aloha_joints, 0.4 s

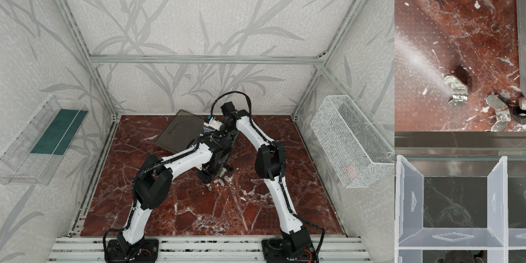R joints 21 150 141 -59 -18 -39, 530 -46 57, 22 43 -88, 89 -45 1, 22. L joints -49 120 99 -69 0 -99, 268 4 77, 0 0 -100, 78 -62 0, 38. Camera -117 51 886, 63 0 -77, 0 -100 0
[-0.847, 2.094, 1.736, -1.204, 0.001, -1.731, 0.41, 0.362, 2.619, 2.463, -1.027, -0.322, -0.681, 0.23]

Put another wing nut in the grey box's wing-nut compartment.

[-0.847, 2.094, 1.736, -1.204, 0.001, -1.731, 0.42, 0.356, 2.508, 2.401, -1.102, -0.308, -0.655, 0.38]
